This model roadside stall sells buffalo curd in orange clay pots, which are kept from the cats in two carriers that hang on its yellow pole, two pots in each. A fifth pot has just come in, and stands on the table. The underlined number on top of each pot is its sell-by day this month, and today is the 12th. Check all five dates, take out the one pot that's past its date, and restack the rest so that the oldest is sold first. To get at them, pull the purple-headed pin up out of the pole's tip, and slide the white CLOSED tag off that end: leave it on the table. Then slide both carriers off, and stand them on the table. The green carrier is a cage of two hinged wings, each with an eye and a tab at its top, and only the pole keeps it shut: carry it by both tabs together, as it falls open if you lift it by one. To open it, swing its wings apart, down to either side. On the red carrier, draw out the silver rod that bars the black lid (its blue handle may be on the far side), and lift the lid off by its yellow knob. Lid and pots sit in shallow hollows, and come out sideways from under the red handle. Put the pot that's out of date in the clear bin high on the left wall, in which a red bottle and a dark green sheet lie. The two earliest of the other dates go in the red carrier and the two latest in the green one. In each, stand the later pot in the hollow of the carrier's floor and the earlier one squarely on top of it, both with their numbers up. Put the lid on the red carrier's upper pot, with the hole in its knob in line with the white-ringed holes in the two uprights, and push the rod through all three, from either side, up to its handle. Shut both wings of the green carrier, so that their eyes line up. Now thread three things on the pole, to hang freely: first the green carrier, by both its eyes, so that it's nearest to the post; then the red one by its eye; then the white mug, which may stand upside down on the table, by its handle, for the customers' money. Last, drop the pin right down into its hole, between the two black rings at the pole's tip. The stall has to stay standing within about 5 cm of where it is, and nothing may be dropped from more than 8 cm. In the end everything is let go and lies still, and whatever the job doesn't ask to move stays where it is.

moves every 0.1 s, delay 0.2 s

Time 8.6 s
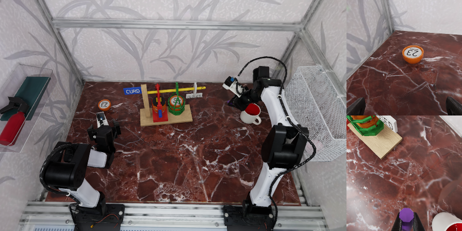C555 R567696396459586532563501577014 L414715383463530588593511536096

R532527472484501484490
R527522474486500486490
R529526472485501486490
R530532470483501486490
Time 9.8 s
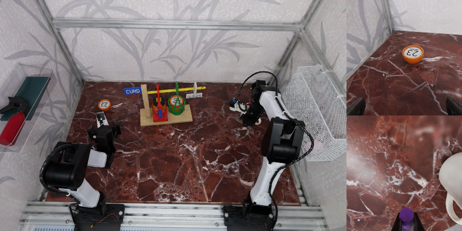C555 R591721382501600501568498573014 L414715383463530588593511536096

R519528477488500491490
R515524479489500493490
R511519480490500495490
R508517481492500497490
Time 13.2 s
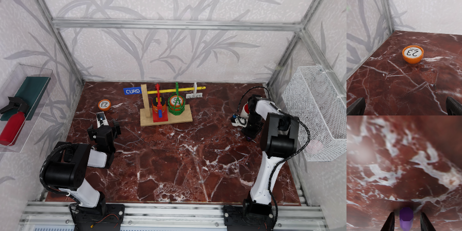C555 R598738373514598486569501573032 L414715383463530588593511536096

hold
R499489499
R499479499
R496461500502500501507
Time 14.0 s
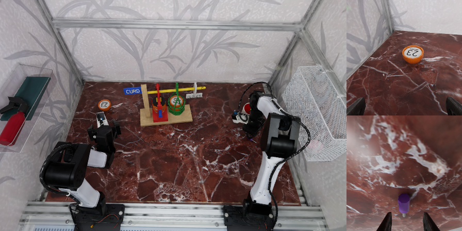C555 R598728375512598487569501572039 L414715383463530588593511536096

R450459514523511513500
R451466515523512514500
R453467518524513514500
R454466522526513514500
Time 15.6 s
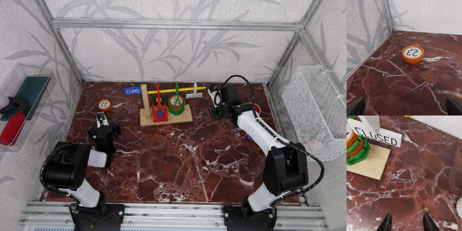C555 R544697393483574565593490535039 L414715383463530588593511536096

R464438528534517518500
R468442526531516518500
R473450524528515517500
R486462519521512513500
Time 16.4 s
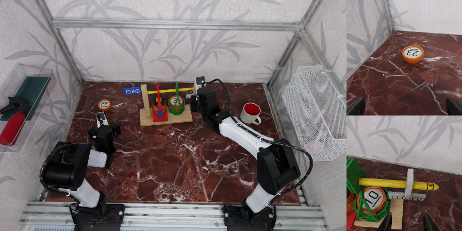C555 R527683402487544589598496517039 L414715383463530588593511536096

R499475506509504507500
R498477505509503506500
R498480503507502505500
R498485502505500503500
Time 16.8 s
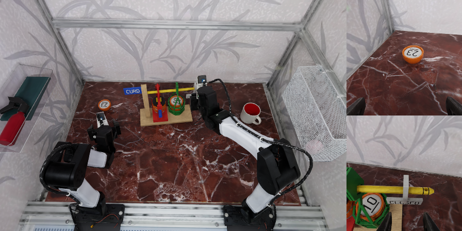C555 R527680403489540591599498513039 L414715383463530588593511536096

R499489501503500502500
R500493500
R501496499
R501498498
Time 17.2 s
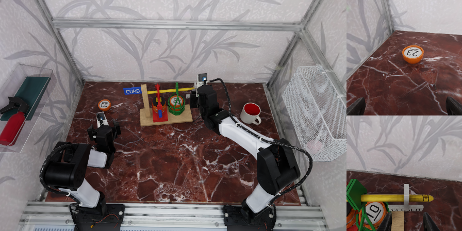C555 R527677404488536593599500512039 L414715383463530588593511536096

R501498498
R501499498
R501499498
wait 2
R500502499
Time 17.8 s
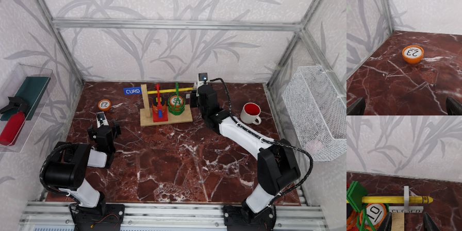C555 R527676404488535593599500512039 L414715383463530588593511536096

R500504500
R500504500
R498508510
R495510519
R495511519
R493515522
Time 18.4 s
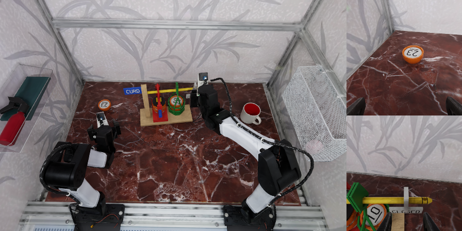C555 R526675405488534593599501512039 L414715383463530588593511536096

R496518522
R497515524
R498513523
R498512519
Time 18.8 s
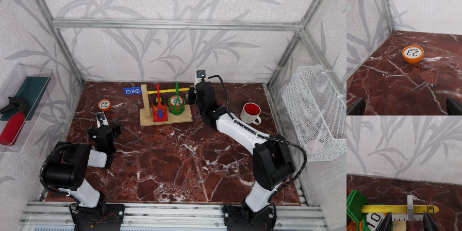C555 R525677410488535593599501512039 L414715383463530588593511536096

R497513516
R498515513
R498517513
R499518513
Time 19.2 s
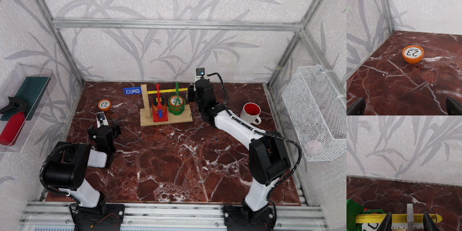C555 R524678413488535593599501512039 L414715383463530588593511536096

R499517513
R499514511
R499512510
R499510509
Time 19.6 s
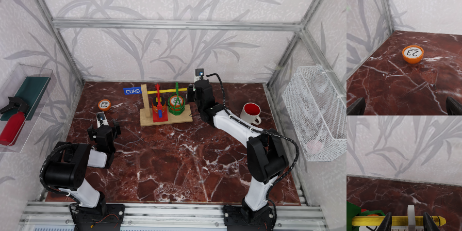C555 R524680414488535593599501512039 L414715383463530588593511536096

R499510509
R500510509
R500511509
R500510507
R500507504
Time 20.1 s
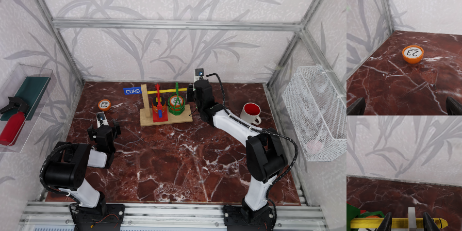C555 R524681415488535593599501513039 L414715383463530588593511536096

hold
R499497500
R500497500
hold
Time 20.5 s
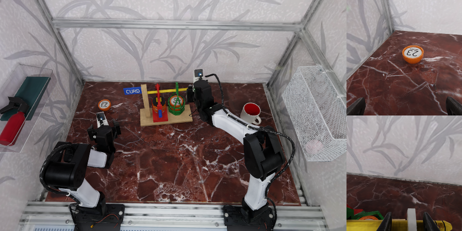C555 R524683416488536593599500513039 L414715383463530588593511536096

hold
hold
R500500500500500500460
R500500500500500500460
R500500500500500500483
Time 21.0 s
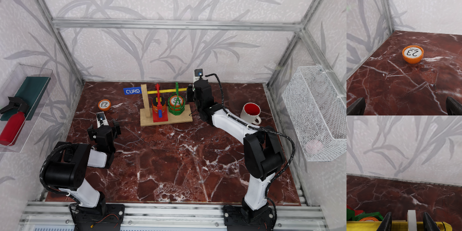C555 R524683417488535593599500513017 L414715383463530588593511536096

R500500499500500500493
R500500499500500500493
R500500499500500500493
R506498500
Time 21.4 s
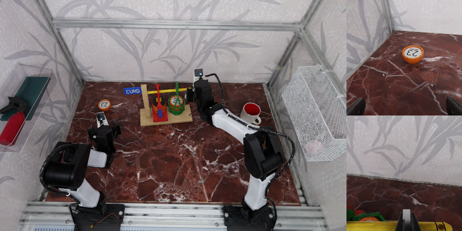C555 R524683417488535593599500513007 L414715383463530588593511536096

R512496501
R518496502
R522496502
R528497502
R531498501
R534499501500503498492
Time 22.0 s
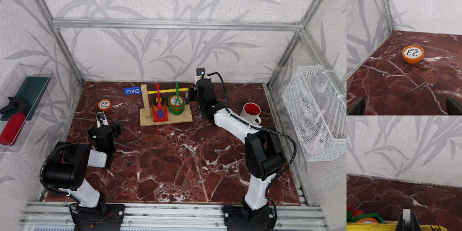C555 R526682418484536592599502516008 L414715383463530588593511536096

R534499502500503498492
R534499502500503498492
R534499501501503498492
R536500500500504498492
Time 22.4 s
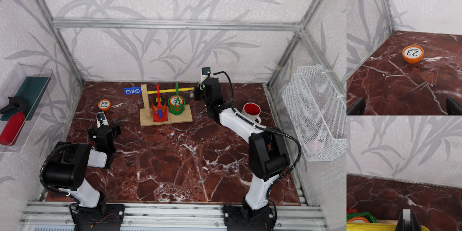C555 R532682418483536592598502518008 L414715383463530588593511536096

R535502499498505498492
R529507494494504498492
R519511487491502498492
R512515480487500498492
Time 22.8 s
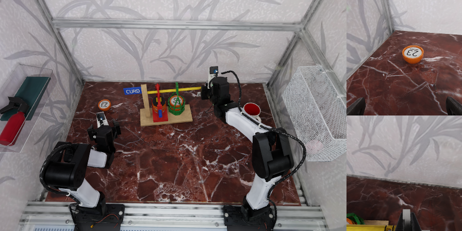C555 R543683420488537592599501513008 L414715383463530588593511536096

R512516477485500498492
R514521472481500498492
R519525470477501498492
R522527467474501498492
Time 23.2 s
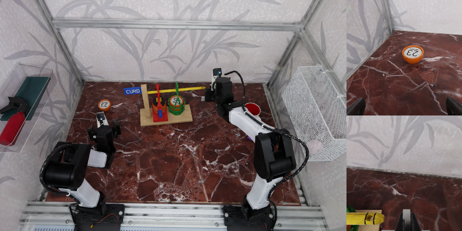C555 R546689416490549586599500512008 L414715383463530588593511536096

R522526466473502499492
R520525466473502499492
R520527464472502499492
R519530463471501499492
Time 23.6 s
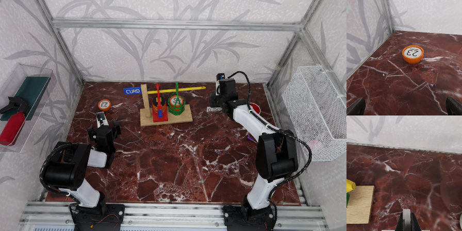C555 R553698409493569572599500510008 L414715383463530588593511536096

R520536462469501498492
R520542462467501498492
R519546460466501497492
R519545458465501497492
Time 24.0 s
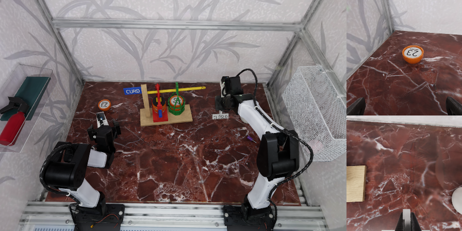C555 R559703402495583555600501507008 L414715383463530588593511536096

R519542457466501497492
R519539456466500498492
R520538455466500498492
R520536454466500498492
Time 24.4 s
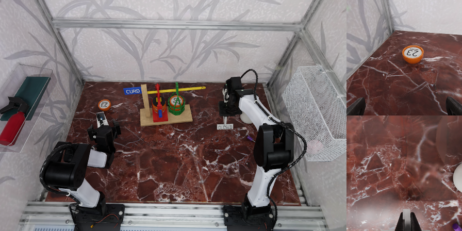C555 R565715395498596530600501505008 L414715383463530588593511536096

R518533455468500498492
R512524461474500498492
R508520465478499499492
R506517470482499499492
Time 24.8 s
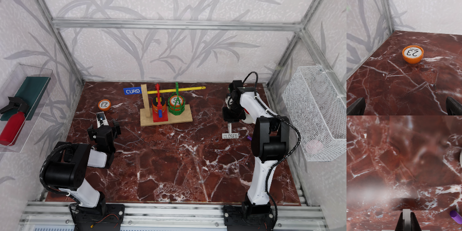C555 R572725387500600505600500503008 L414715383463530588593511536096

R506517473484500499492
R505514475486500500492
R504513478488500500492
R503513480490500500492
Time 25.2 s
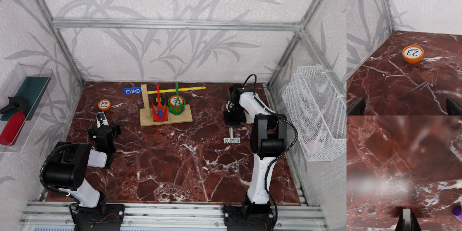C555 R573729384500600497600500503008 L414715383463530588593511536096

R501514480490500500492
R501516480490499500492
R501519479489499500492
R501520478489500500492
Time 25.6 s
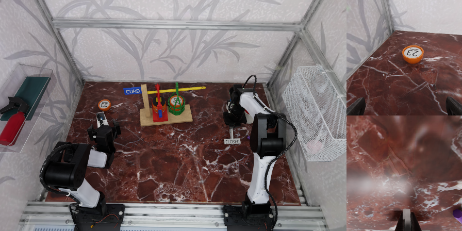C555 R573730385500600497600500503008 L414715383463530588593511536096

R501517478490500500492
R501513478490500500492
R501510479491500500492
R501509480491500500492
